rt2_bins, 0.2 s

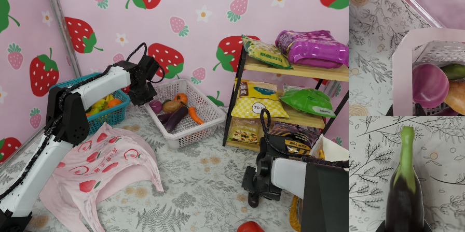R 312 -305 24, 43 -1 -90, -19 -98 -8, 31. L 584 148 95, 53 14 -83, 60 -76 26, 18. Camera -106 -143 615, 75 18 -63, 23 -97 0

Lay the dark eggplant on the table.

0 128 128 128 128 127 129 195 128 128 128 128 128 128 219
